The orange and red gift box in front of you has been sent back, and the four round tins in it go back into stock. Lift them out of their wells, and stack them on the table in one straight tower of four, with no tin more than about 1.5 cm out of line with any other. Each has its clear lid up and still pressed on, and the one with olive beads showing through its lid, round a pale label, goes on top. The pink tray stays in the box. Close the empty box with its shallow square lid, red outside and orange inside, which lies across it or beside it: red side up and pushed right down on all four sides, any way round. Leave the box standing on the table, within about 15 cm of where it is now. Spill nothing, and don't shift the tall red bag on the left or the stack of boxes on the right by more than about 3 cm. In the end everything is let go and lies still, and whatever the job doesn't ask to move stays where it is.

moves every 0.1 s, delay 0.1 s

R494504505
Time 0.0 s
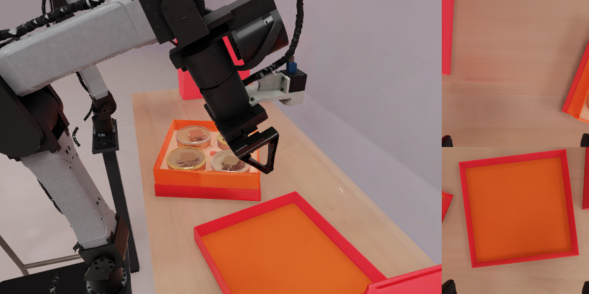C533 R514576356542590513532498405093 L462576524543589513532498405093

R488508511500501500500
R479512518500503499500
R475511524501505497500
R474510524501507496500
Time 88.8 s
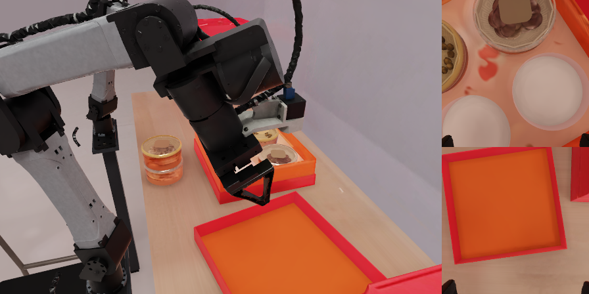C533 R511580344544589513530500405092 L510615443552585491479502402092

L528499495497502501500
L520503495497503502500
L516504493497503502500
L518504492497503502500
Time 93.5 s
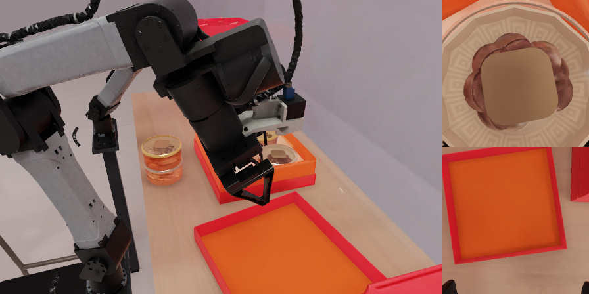C533 R511580344544589513530500405092 L532637440551585487477499403087

L500500499500500500474
L499501499500500500474
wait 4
L499499500
L499497500
L499490500
L499484501
L499470501
L500457500
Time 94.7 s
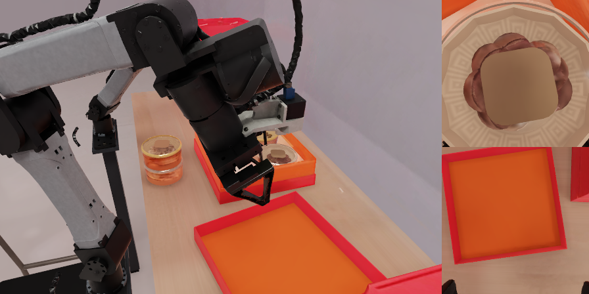C533 R511580344544589513530500405092 L532635440549586487477499403087

L499443500
L496435501
L482440502
L468446503
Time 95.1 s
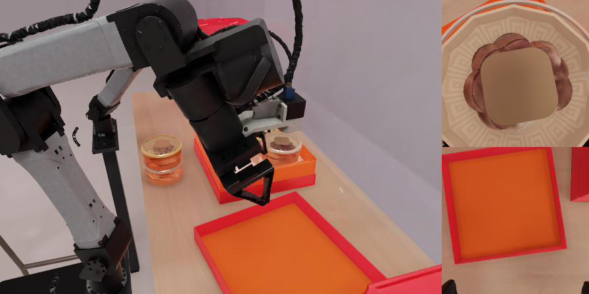C533 R511580344544589513530500405092 L532621440550586487477499403087

L454458504
L449465502
L451472498
L455476497499498497490
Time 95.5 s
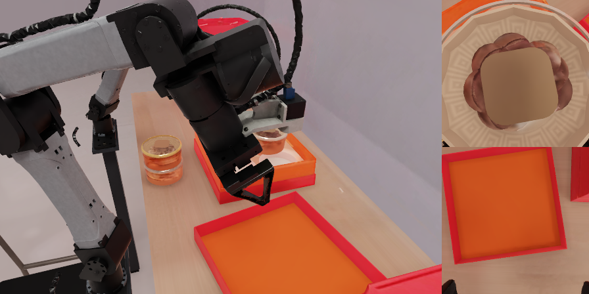C533 R511580344544589513530500405092 L516616441546588487474499403087

L458477498498497495490
L460477500498496494490
L460475500498496493490
L461473500497496493490
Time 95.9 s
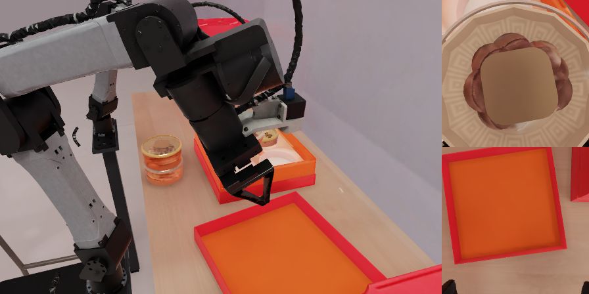C533 R511580344544589513530500405092 L503615440545589487474499403087

L462475501498496493490
L461478502498496494490
L459480502498496494490
L459482503498496495490
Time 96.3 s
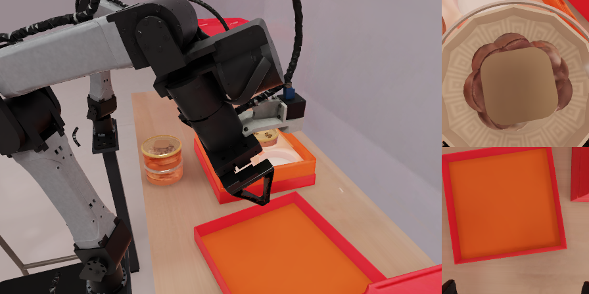C533 R511580344544589513530500405092 L490611440546588487474499404087

L458483504498495495490
L457483505499495495490
L457486507500495496490
L456487508500495497490
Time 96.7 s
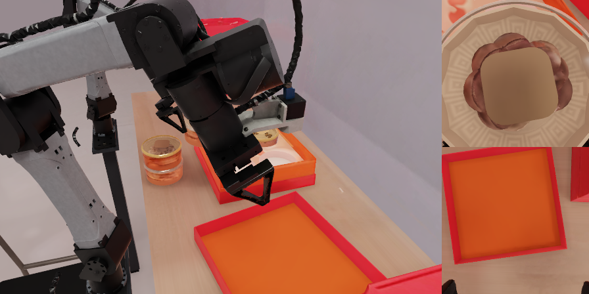C533 R511580344544589513530500405092 L476608438548586485473498404087

L456488509500494497490
L456490510500494497490
L457492511501494498490
L461494512501493498490
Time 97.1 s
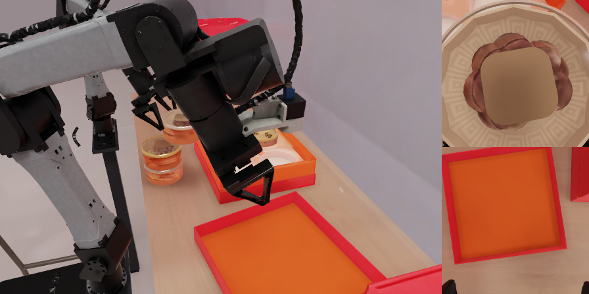C533 R511580344544589513530500405092 L462606437548586484472498404087

L466496513501493498490
L475497513501493497490
L482501514501493497490
L487504513501494497490
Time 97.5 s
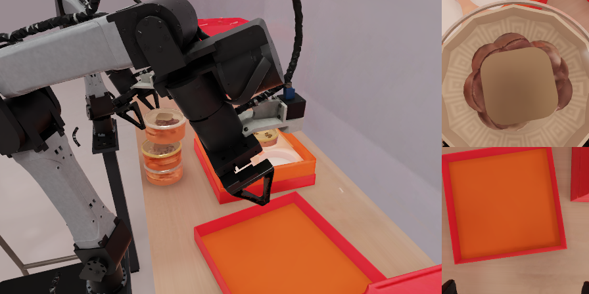C533 R511580344544589513530500405092 L453606437548586485474498404087

L488506512501495497490
L490504510501495496490
L493501509500495496490
L497501509500496496490
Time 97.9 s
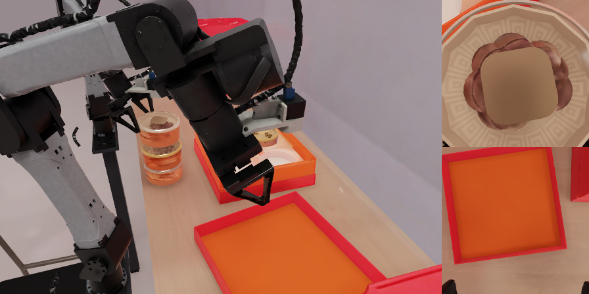C533 R511580344544589513530500405092 L449609438547587487475499403087

L499502509499496496490
L500503508499496495490
L502501506499497495490
L502497505499497495490
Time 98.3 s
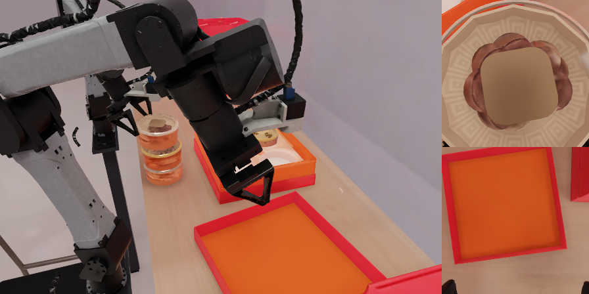C533 R511580344544589513530500405092 L448612439547588488476500403087

L503494504498497495490
L503494505499497495490
L502494505499497495490
L502494505499497495490
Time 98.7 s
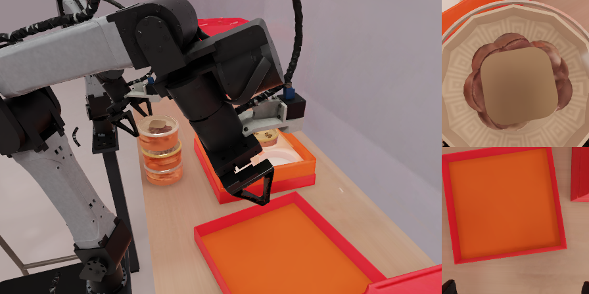C533 R511580344544589513530500405092 L448612439547587488476499403087

L502494506499497495490
L502495505499497495490
L502495506499498495490
L501495506499498495490
L501494506500498496490
L502494506500498496490
L502494505500498496490
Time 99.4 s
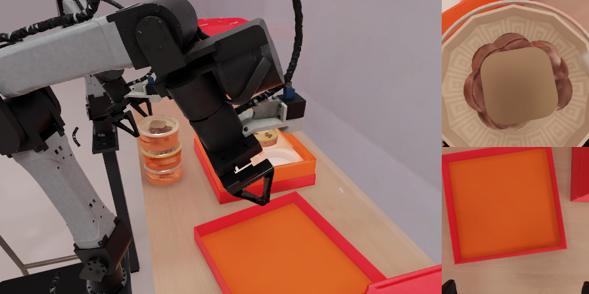C533 R511580344544589513530500405092 L448612439548587487476499403087

L502494505500498496490
L502494505500498496490
L502494505500498496490
L502494505500498496490
L501494505499498496490
L500495504499498497490
L500498503
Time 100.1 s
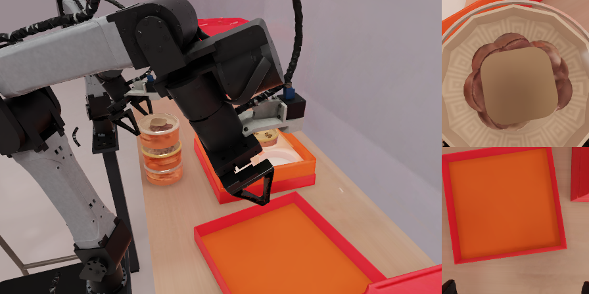C533 R511580344544589513530500405092 L449610440550585487477499403087

L500501503
L499502502
L499502502
L499502502
L499502502
L499502502
L500506503
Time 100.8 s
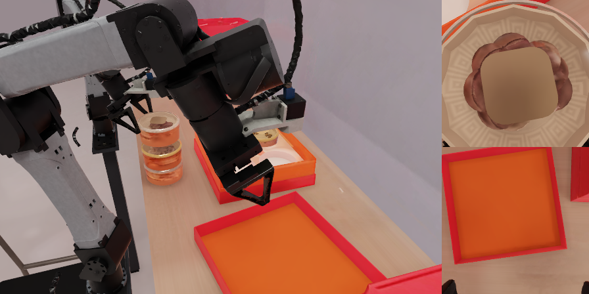C533 R511580344544589513530500405092 L449611440551585488478499402087

L501509504
L502510503
L503508500
L503506498
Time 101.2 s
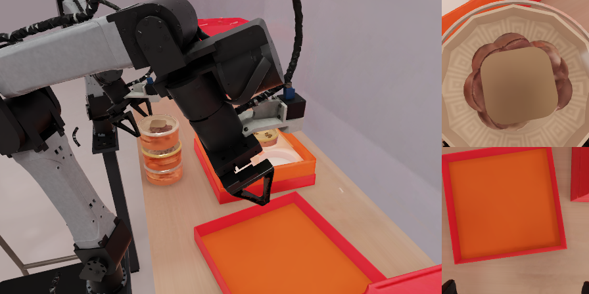C533 R511580344544589513530500405092 L448614441550586489478501402087

L503506498
L503504499
L503503498
L503504498
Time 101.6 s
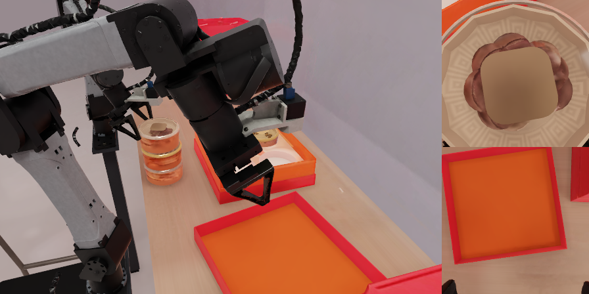C533 R511580344544589513530500405092 L448616441551585488478500402087

L503504499
L502503500
L501503501
L501502501
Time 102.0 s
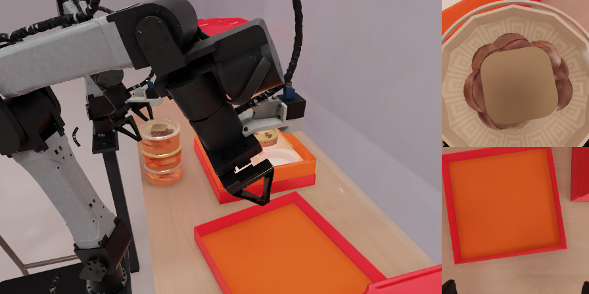C533 R511580344544589513530500405092 L449616441552585488478499402087

L500502501
L500502501
L500502501
L500502501
L500502501
L500502501
L500502501
L500502501
L500502501
L499502500
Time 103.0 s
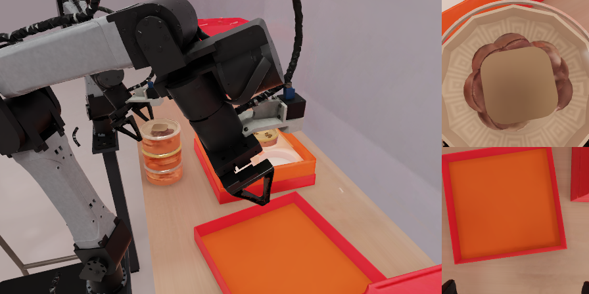C533 R511580344544589513530500405092 L449616441552585488479499402087

L499502500
L498502500
L498502500
L498502500
L498502500
L498502500
L498502500
L498502500
L498502500
L499502500
L499502500
L498502500501501501514
L498502500501500501507
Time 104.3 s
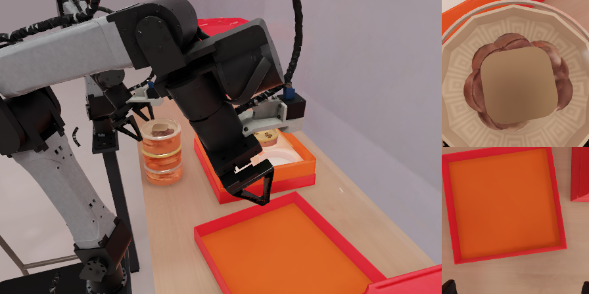C533 R511580344544589513530500405092 L449616441552585488478499402087

L498502500501500501506
hold
L497499500
L494497501
L487490504
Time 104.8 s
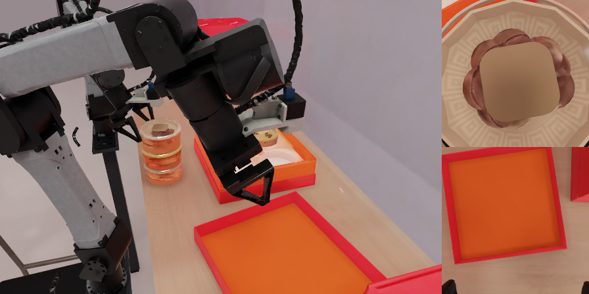C533 R511580344544589513530500405092 L448617442550586489478500403092

L479481504
L479465507499497499500
L485450509498494497500
L503442512498490497500
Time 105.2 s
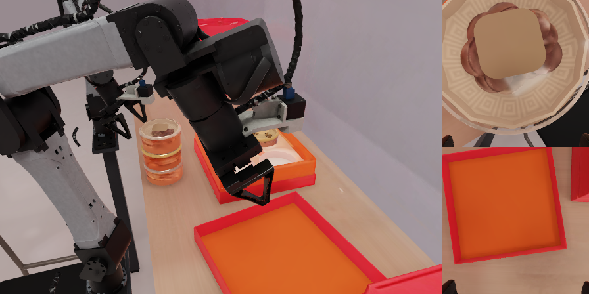C533 R511580344544589513530500405092 L441608441549586486476498403092

L516442517500487497500
L530460520502486498500
L539478521504486499500
L535493518505489500500
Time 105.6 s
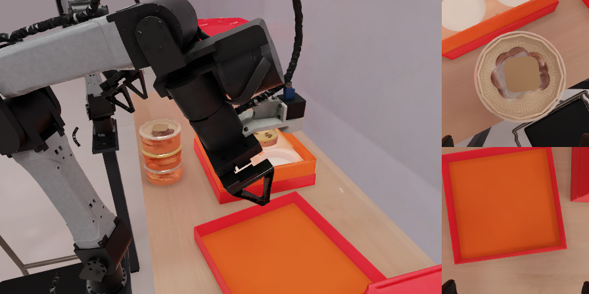C533 R511580344544589513530500405092 L449596446552585491490496401092

L535499513504493500500
L537501509501495499500
L542503507499494498500
L534500501498497497500
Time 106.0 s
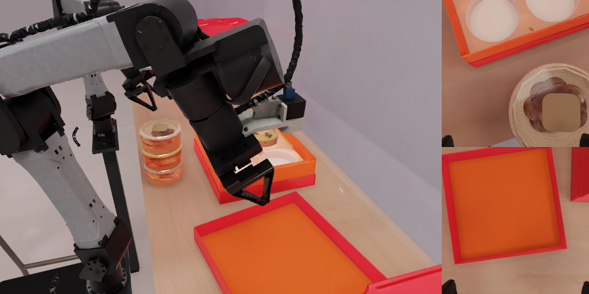C533 R511580344544589513530500405092 L460599452550587502501501400092

L536501499498497497500
L540501500497496496500
L547503503498494496500
L538500500497496496500
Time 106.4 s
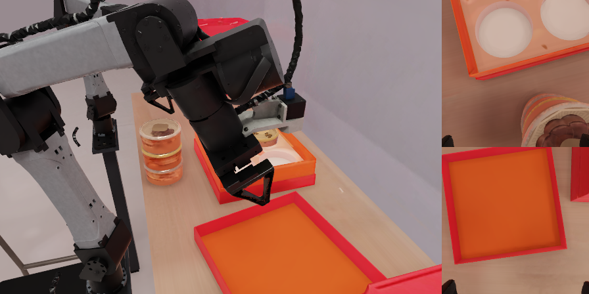C533 R511580344544589513530500405092 L472604456549587506508502400092

L539498499497497495500
L542498500497496495500
L549500503497494495500
L540499501498495496500
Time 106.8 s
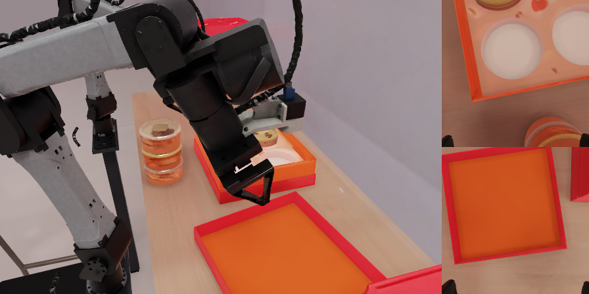C533 R511580344544589513530500405092 L482607458548587509514502401092

L540500501498495495500
L542499502498495495500
L549501505498493495500
L540500504498495496500
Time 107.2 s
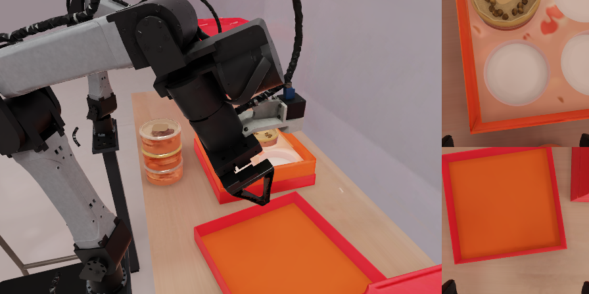C533 R511580344544589513530500405092 L493610461548587512521502402092

L540501503498495496500
L541501504498495496500
L548503505498493495500
L539504504499495496500
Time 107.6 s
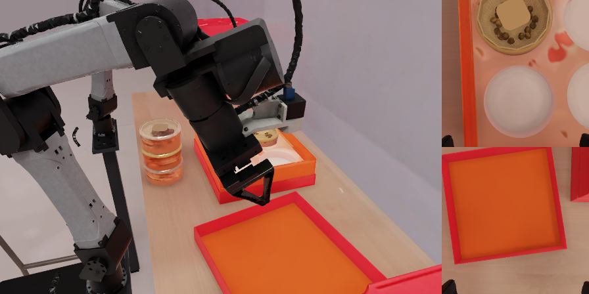C533 R511580344544589513530500405092 L503612463548587514526501403092

L533505503499496496500
L529504503499497496500
L529503503499497496500
L527503503499497496500
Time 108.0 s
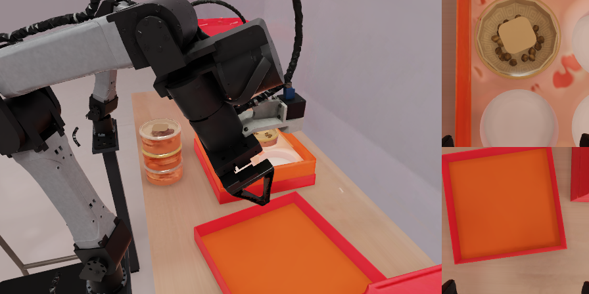C533 R511580344544589513530500405092 L511616465547587516530501405092

L523502501499498496500
L520500500499498496500
L519500500499499496500
L518500500499499496500
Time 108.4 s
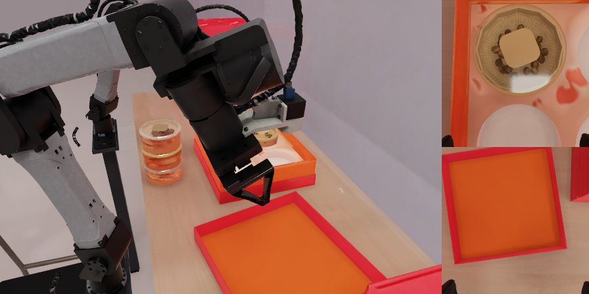C533 R511580344544589513530500405092 L514619466547587517532501405092

L517502500499499497500
L516502499499499497500
L516501499499500497500
L513499499499500497500
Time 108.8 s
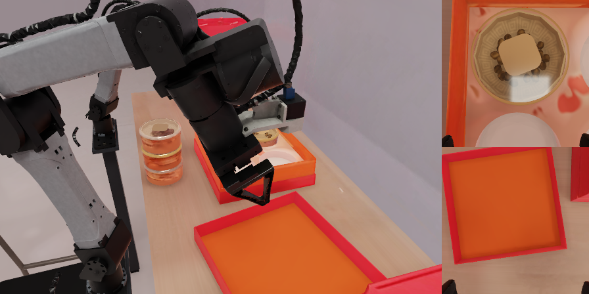C533 R511580344544589513530500405092 L516620467547587517532501405092

L512496499499500496500
L511495498499500496500
L511496498500500496500
L510496498500500497500
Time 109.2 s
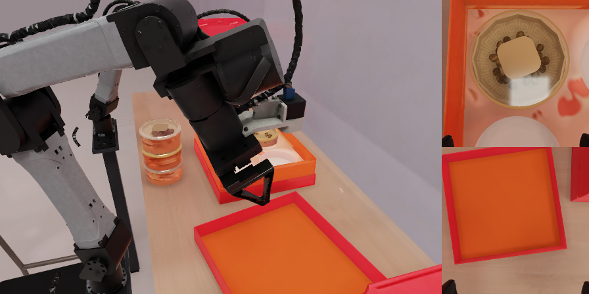C533 R511580344544589513530500405092 L517621467548586516532500405092

L509496499
L509496499
L509496499
L509496499
L509496499
L509497499
L508497499
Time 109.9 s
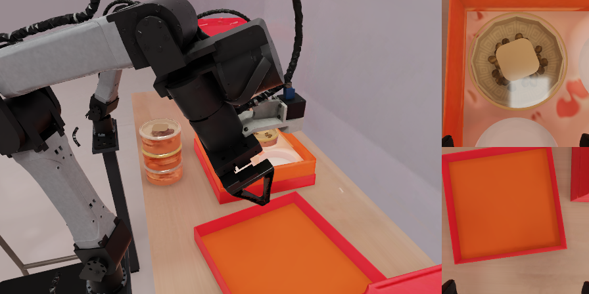C533 R511580344544589513530500405092 L517620466548586516531500405092

L505498500
L504498500
L504498500
L504498500
L504498500
L504498500
L503499500
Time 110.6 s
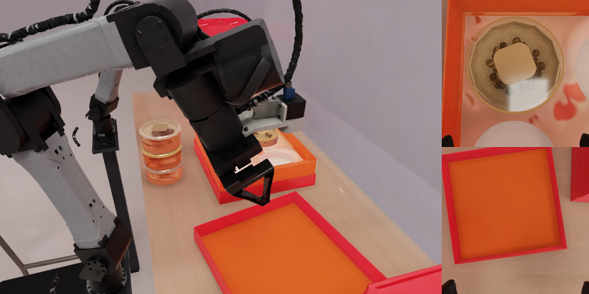C533 R511580344544589513530500405092 L518620466549586516531500405092

L502500501
hold
hold
hold
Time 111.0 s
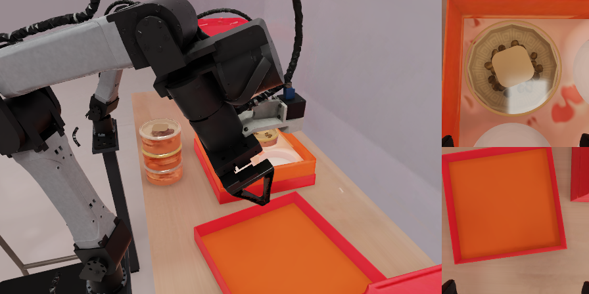C533 R511580344544589513530500405092 L519620466550585516531499405092

L501507501
L501514501500498500500
L501527502
L500537502501497501500
L499535503501497501500
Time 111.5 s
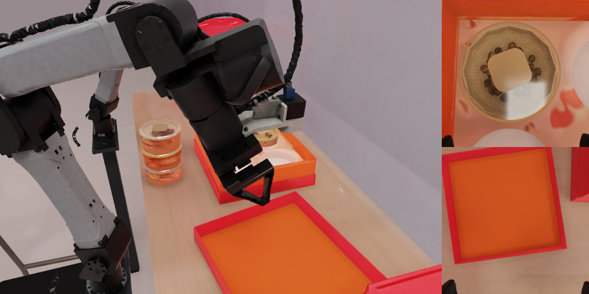C533 R511580344544589513530500405092 L520625466550585516531499405092

L502529503500497500500
L503521502500497499500
L504518502500496499500
L502517503500497500500
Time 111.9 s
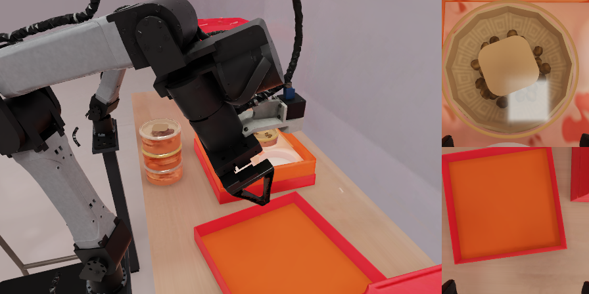C533 R511580344544589513530500405092 L521632466550585516532500405092

L501515505500497500500
L502511506
L503510506
L503511506
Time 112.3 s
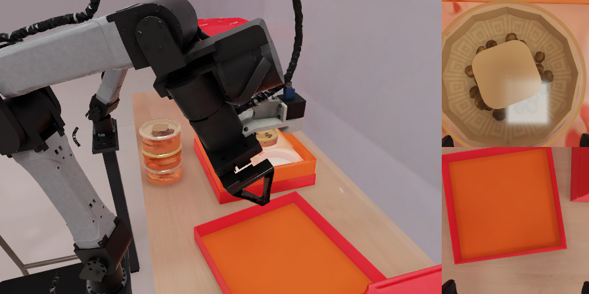C533 R511580344544589513530500405092 L523635467550585517533499406092

L504510505
L506507504
L505503502
L504500501
